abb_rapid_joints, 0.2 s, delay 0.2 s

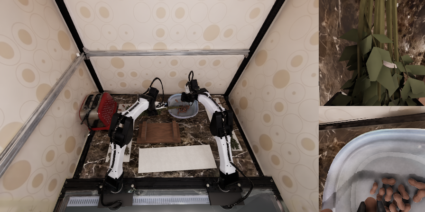R joints 15 138 126 -43 -10 17, 585 -130 124, 52 30 -80, 8 -95 -31, 13. L joints -26 124 106 -46 -4 60, 488 105 115, 42 -10 -90, -90 -15 -41, 74. Camera -127 67 896, 64 -1 -77, -1 -100 0
T_ROB_R: MoveAbsJ [15.1,137.6,126.4,-43.0,-9.7,17.4], vmax, fine, tool0;
T_ROB_R: g_MoveTo 13.0;
T_ROB_L: MoveAbsJ [-26.3,123.8,105.8,-45.8,-4.1,60.0], vmax, fine, tool0;
T_ROB_L: g_MoveTo 73.9;

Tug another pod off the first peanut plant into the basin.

T_ROB_R: MoveAbsJ [14.0,143.1,130.6,-40.6,-10.4,15.7], vmax, fine, tool0;
T_ROB_R: g_MoveTo 10.8;
T_ROB_L: MoveAbsJ [-26.5,124.1,106.5,-47.4,-2.9,61.0], vmax, fine, tool0;
T_ROB_L: g_MoveTo 63.1;
